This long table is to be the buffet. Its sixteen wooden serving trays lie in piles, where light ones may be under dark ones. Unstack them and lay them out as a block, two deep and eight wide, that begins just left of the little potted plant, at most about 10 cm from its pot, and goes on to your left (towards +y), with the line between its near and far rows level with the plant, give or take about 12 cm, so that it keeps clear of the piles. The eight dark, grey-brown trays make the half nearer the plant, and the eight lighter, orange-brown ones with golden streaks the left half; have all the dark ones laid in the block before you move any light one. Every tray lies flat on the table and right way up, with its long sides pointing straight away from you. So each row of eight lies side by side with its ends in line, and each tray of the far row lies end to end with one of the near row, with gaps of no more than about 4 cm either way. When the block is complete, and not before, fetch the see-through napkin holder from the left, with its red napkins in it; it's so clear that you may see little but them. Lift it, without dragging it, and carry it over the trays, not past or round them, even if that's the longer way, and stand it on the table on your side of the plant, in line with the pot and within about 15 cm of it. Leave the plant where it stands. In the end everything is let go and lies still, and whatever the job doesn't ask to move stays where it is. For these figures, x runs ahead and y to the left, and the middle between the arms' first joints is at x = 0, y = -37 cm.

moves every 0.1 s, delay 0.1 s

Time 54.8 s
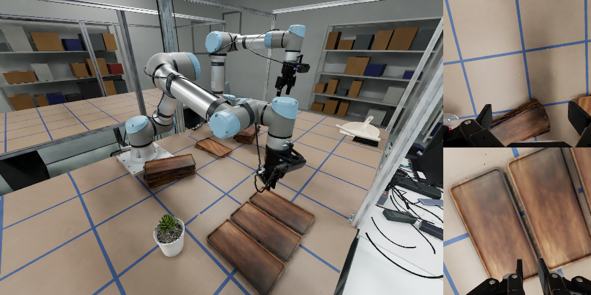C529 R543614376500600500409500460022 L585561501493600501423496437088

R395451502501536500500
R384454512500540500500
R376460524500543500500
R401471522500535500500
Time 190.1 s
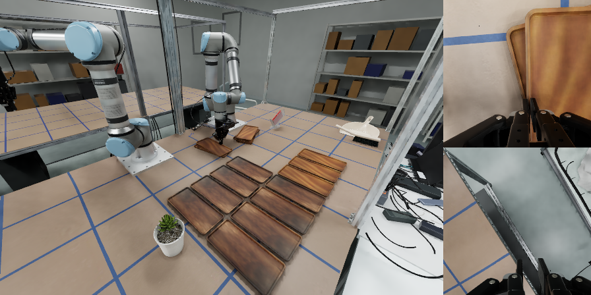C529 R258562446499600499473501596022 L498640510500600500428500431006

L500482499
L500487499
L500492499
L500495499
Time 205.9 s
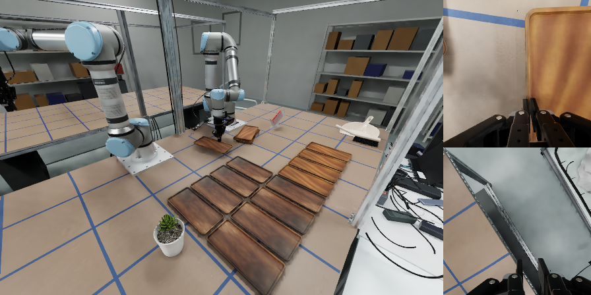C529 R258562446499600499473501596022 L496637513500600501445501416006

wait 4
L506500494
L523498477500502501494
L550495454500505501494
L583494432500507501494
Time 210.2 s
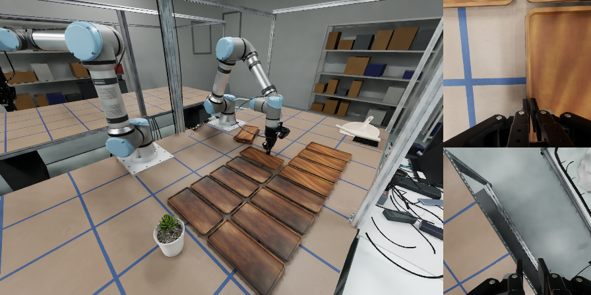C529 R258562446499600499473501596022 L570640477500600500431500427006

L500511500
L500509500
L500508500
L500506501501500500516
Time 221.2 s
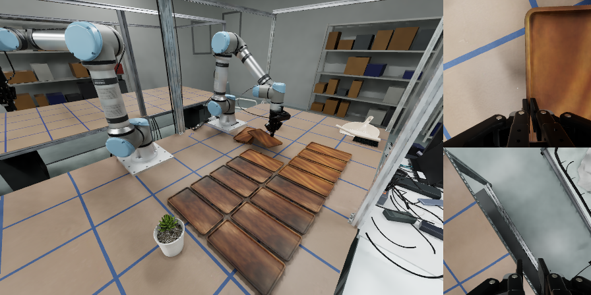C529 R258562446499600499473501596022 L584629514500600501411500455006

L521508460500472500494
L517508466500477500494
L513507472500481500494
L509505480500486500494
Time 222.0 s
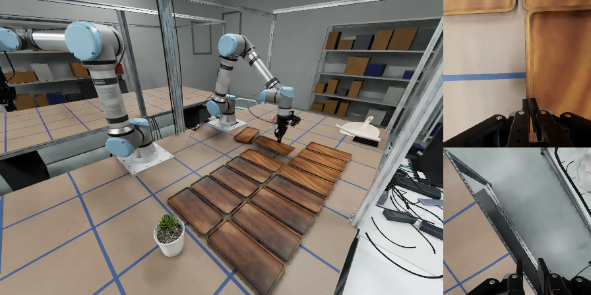C529 R258562446499600499473501596022 L592632500500600500431500428006

hold
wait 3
L500506501
L500511501
L500517500
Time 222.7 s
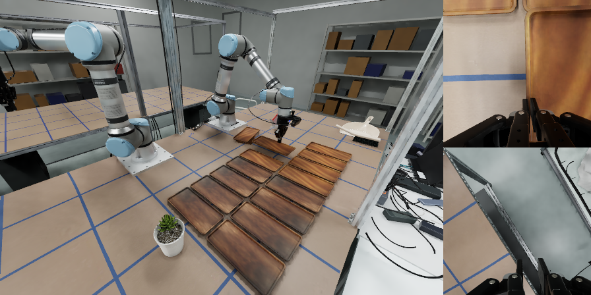C529 R258562446499600499473501596022 L592632500500600500431500427006

L499520501
L499517501
L499517501
L499516501
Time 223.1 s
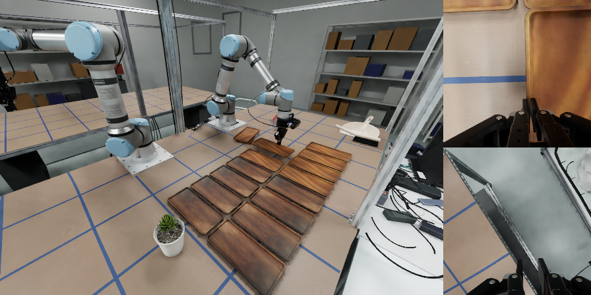C529 R258562446499600499473501596022 L592636500500600500431500428006

L500515501
L500515500
L500515500
L500512500
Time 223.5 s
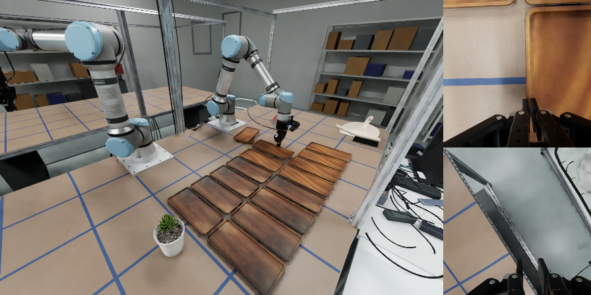C529 R258562446499600499473501596022 L592640500500600500431500428006

L500511501
L499510501
L499508501
L499506501
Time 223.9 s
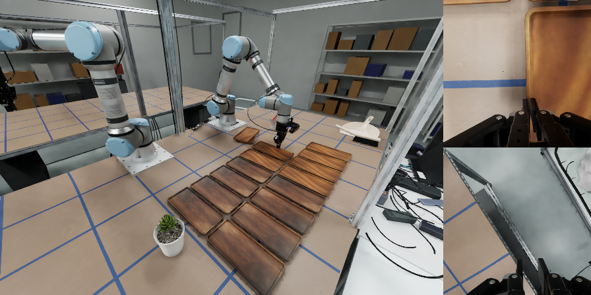C529 R258562446499600499473501596022 L592642500500600500431500428006

L500505501500500500516
L500503501500500500516
L500502500500500500516
L500501500500500500516
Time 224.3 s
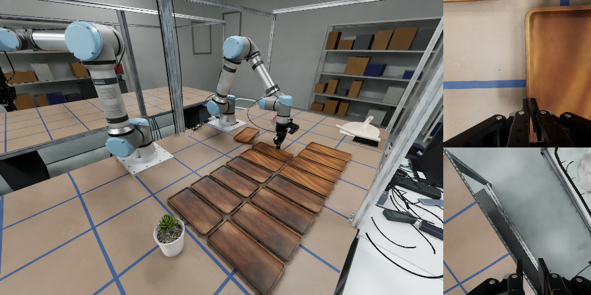C529 R258562446499600499473501596022 L592643500500600500431500428009

L500499500500500500509
L500496501
L500490501
L500484501
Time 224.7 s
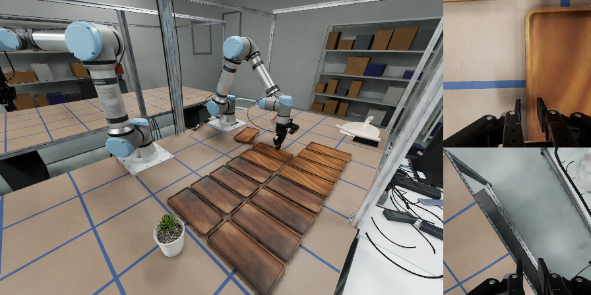C529 R258562446499600499473501596022 L592644500500600500431500428022

L500479500
L501482499
L501486499
L501491499
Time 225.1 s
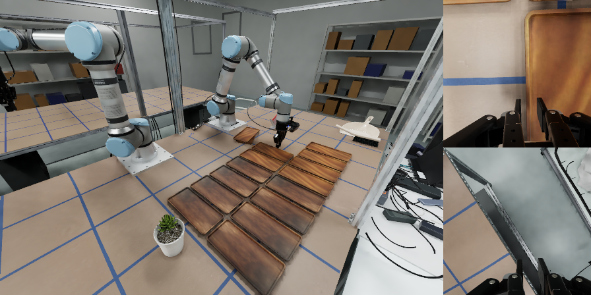C529 R258562446499600499473501596022 L592640500500600501431500428022

L501494499
L500496499
L500497499
L500498499
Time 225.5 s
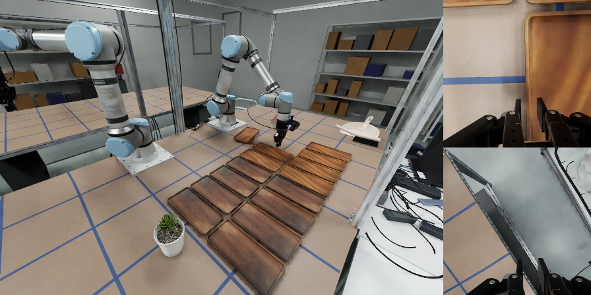C529 R258562446499600499473501596022 L592639500500600500431500428022

hold
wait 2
L499500502500501500500
L498497505500504500500
L494494511500508500500
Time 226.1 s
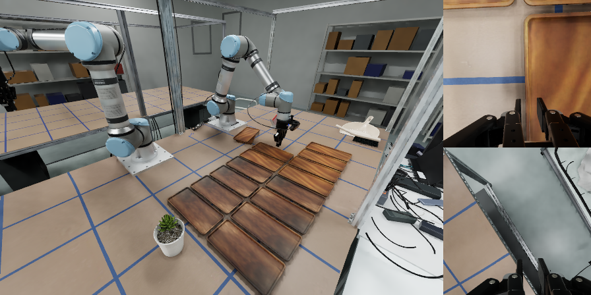C529 R258562446499600499473501596022 L592638500500600500431500428022

L490490519500512500500
L485486527500517501500
L480483534501522501500
L475481540501527501500
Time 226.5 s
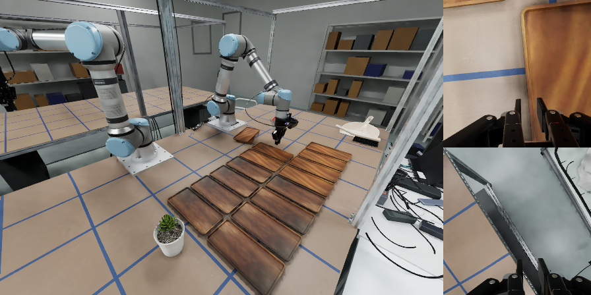C529 R258562446499600499473501596022 L590635503500600500425500434022

L471480545501531501500
L467480548501534500500
L463482551500536500500
L460484553500538500500
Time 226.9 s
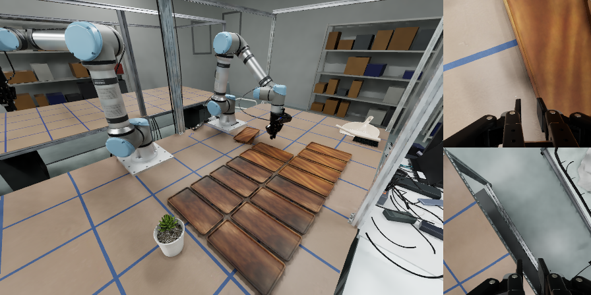C529 R258562446499600499473501596022 L583630514500600501411500455022

L457487554500539501500
L455491553500540501500
L454494551500540501500
L454498549500539501500
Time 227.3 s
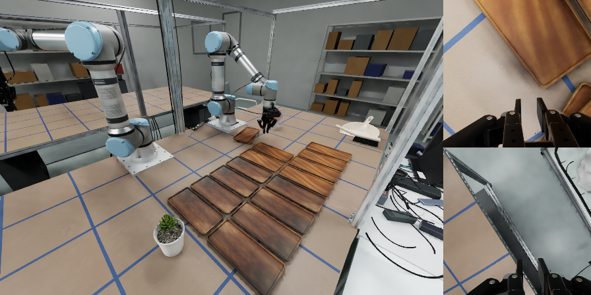C529 R258562446499600499473501596022 L573626526500600501401500485022

L455502545500538500500
L457505542500536500500
L460507537500533500500
L464508532499529500500
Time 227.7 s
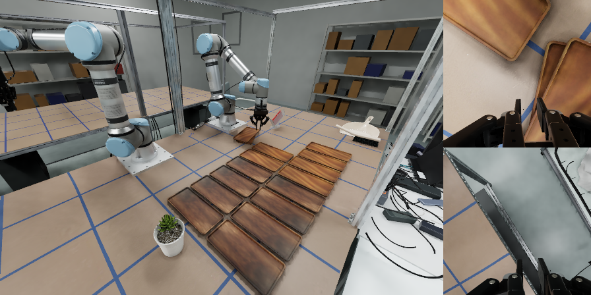C529 R258562446499600499473501596022 L562626537500600501402500517022

L469508527499525501500
L475508521499520501500
L482507515500515501500
L488505510500509500500
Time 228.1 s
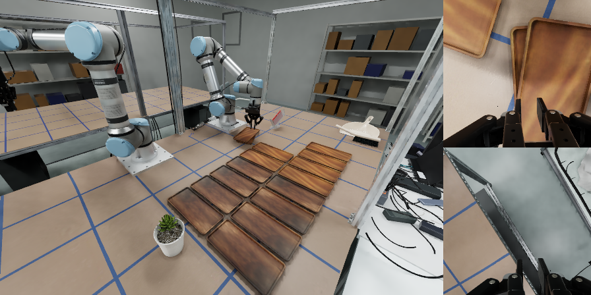C529 R258562446499600499473501596022 L555627544500600500408500538022

L493504506500505500500
L496502504
L498502502
L498501501
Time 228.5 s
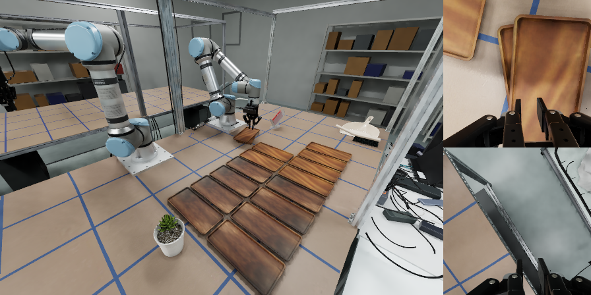C529 R258562446499600499473501596022 L553628545500600500410500544022

L499501501
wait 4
L503504496500502500500
L506507492500504500500
L509510489500506500500
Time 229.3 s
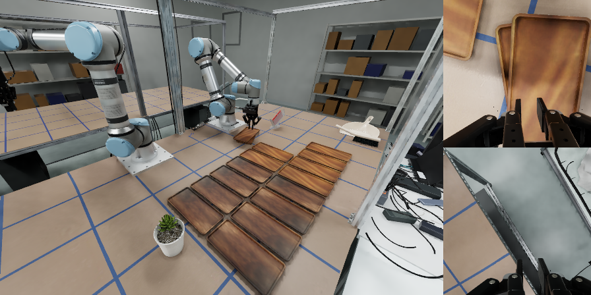C529 R258562446499600499473501596022 L552629546500600500410500544022

L511513487500507500500
L512515487500507500500
L511516487500506500500
L509513490500505500500
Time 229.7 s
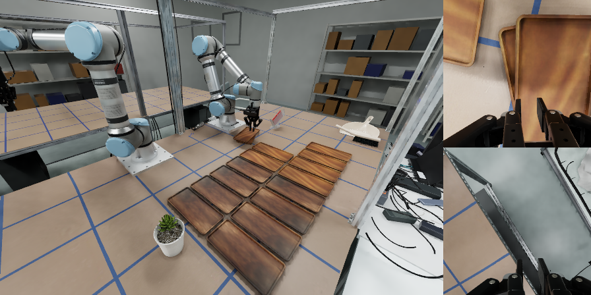C529 R258562446499600499473501596022 L555632543500600500413500549022

L507513492500504500500
L505514494
L504513495
L503514497
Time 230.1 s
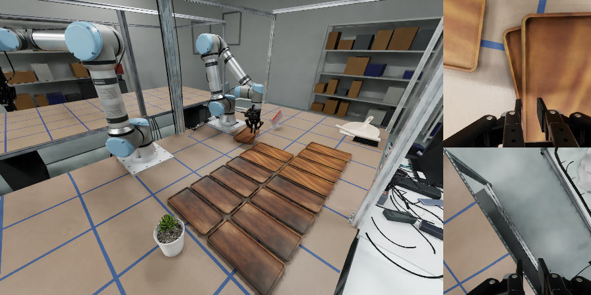C529 R258562446499600499473501596022 L556635541500600500414500552022

L501514498
L501512499
L500510499
L500509499
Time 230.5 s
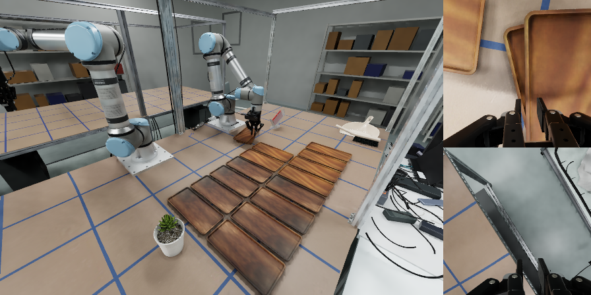C529 R258562446499600499473501596022 L557639540500600500415500552022

L500507499
L500506500
L500504500500501500478
L500503500500500500478
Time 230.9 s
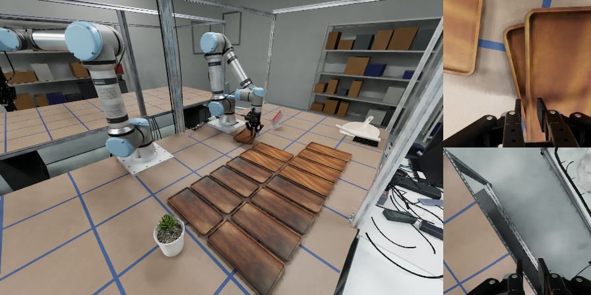C529 R258562446499600499473501596022 L557640540500600500415500552022

L500502500500500500478
hold
L500498499500500499488
L500496500500500500494
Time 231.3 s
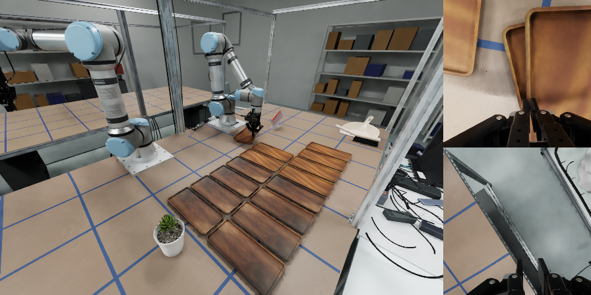C529 R258562446499600499473501596022 L557641540500600500415500553006

L500490500500500500494
L500485500500500500494
L501480499
L501483499
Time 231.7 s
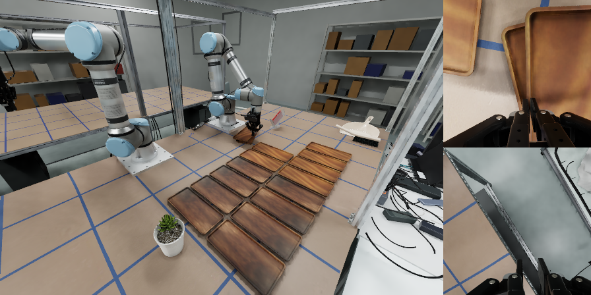C529 R258562446499600499473501596022 L557639541499600500415499553006

L501487499
L501492499
L501495499
L501497499
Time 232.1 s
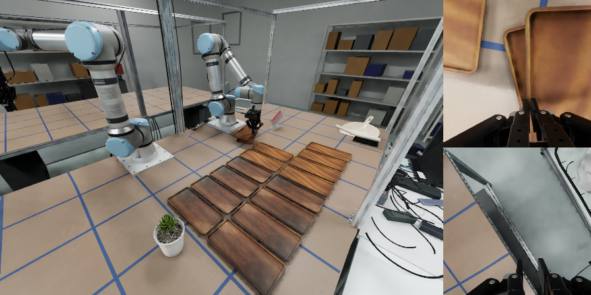C529 R258562446499600499473501596022 L557636541499600500415499553006

L501498499
hold
hold
hold
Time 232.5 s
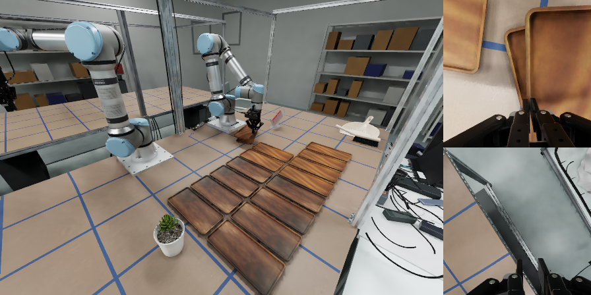C529 R258562446499600499473501596022 L557635540500600500415500552006

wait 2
L502500499500499500494
L507499497500495500494
L515498494500490500494
L524496491500483500494
L534495487500476500494
L544495484501469500494
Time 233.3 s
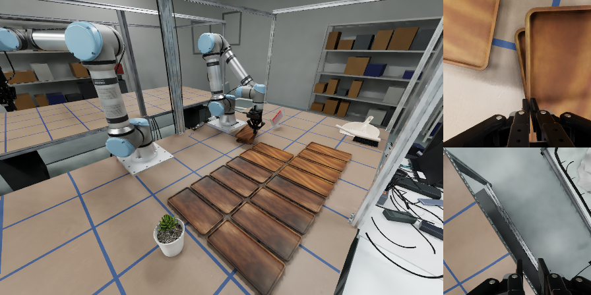C529 R258562446499600499473501596022 L560635539500600500411500546006

L552495481501463500494
L559496479501459500494
L565497477501455500494
L569499476500452500494
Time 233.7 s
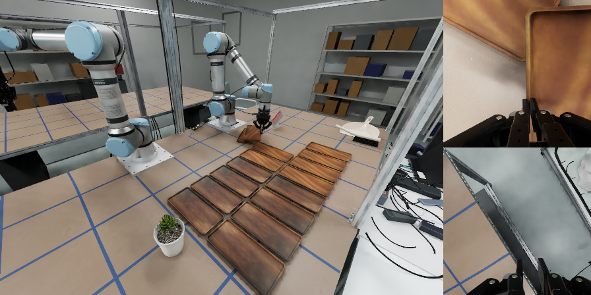C529 R258562446499600499473501596022 L572633535500600501402500519006

L572502476500451500494
L573505477500450499494
L572507479500451499494
L569509481500453500494
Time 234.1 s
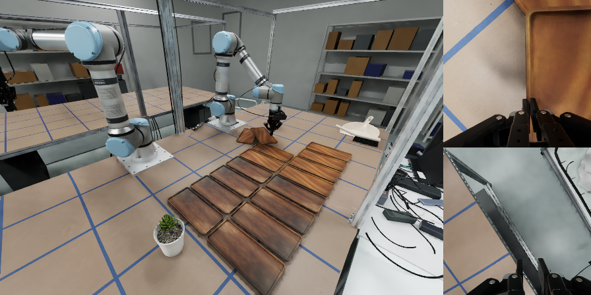C529 R258562446499600499473501596022 L589633529500600501402500478006

L564510483500456500494
L558511485500460500494
L550511488500466500494
L541510490499472500494
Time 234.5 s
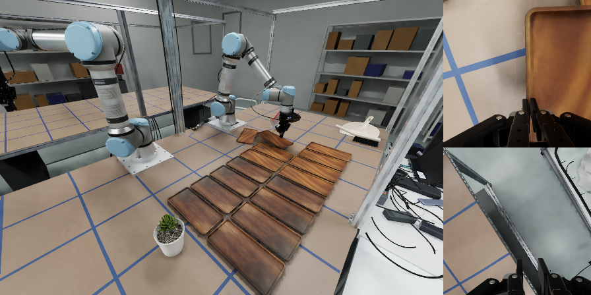C529 R258562446499600499473501596022 L604635525500600501417500444006

L530508493499480500494
L520506496500487500494
L511504498500492500494
L506503499500496500494
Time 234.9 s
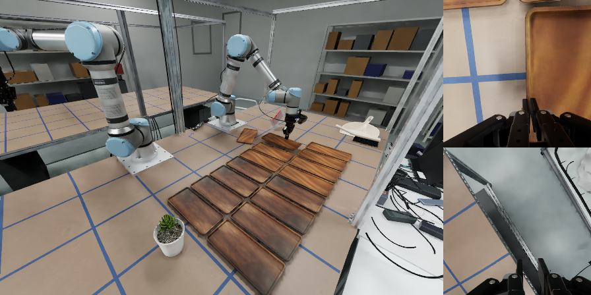C529 R258562446499600499473501596022 L612637523500600500429500430006

L503502500
L502501501
hold
hold
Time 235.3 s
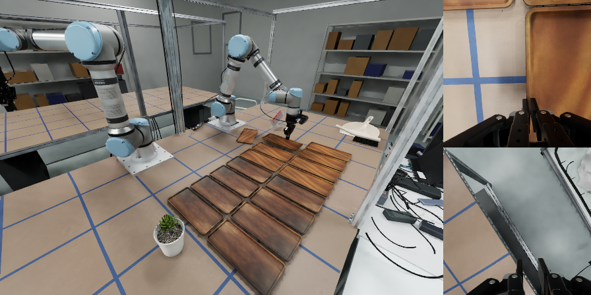C529 R258562446499600499473501596022 L613638522500600500431500428006

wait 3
L499505500
L499509500
L499510500
L499512500
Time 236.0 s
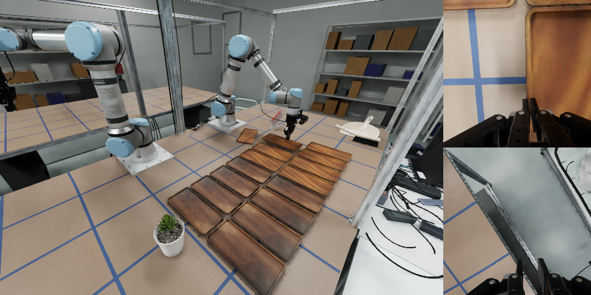C529 R258562446499600499473501596022 L614638523500600500431500428006

L499513500
L499511500
L499510500
L499509500
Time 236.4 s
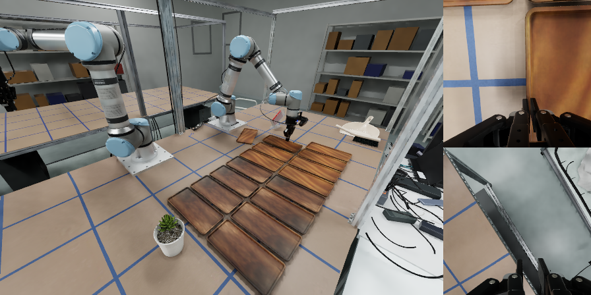C529 R258562446499600499473501596022 L614641523500600500431500428006

L499508500
L499506500
L498505500500500500516
L498503500500500500516
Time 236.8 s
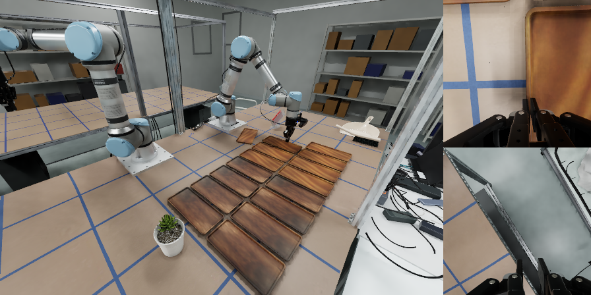C529 R258562446499600499473501596022 L614643523500600500431500428006

L498502500500500500516
L499502500500500500516
L499499500500500500509
L499497500
